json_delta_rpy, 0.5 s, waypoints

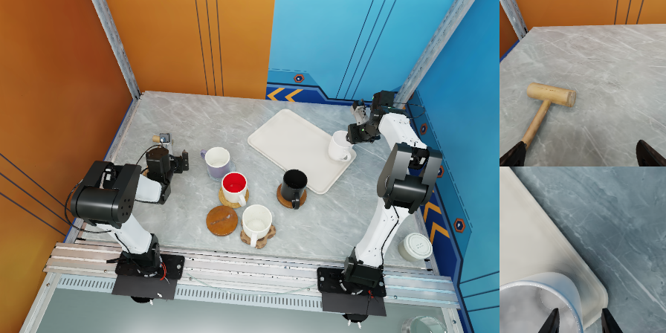R 489 -344 100, 45 11 -89, 24 -97 0, 35. L 381 321 66, 91 14 -40, 12 -99 -7, 93. Camera -192 10 867, 56 2 -83, 8 -100 3

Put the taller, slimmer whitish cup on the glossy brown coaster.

{"right": {"position": {"x": -0.4, "y": 0.4, "z": -2.1}, "rotation": {"roll": 0.0, "pitch": 0.3, "yaw": -0.1}, "grip": 0.38}, "left": {"position": {"x": 0.1, "y": 0.1, "z": 0.2}}}
